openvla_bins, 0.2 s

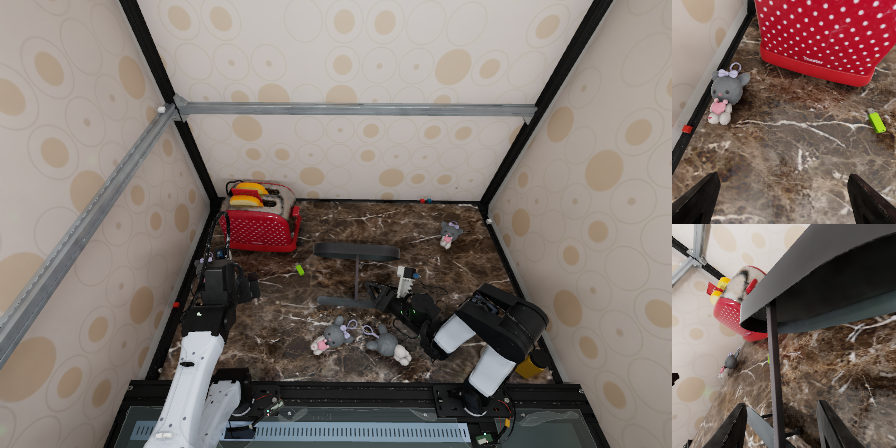R 115 189 883, -65 -46 61, 57 23 79, 51. L -282 162 798, -20 -11 97, 97 -18 18, 94. Camera 893, 2 -65 -76

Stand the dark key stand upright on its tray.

124 128 131 127 122 128 136 127 128 128 127 128 128 255
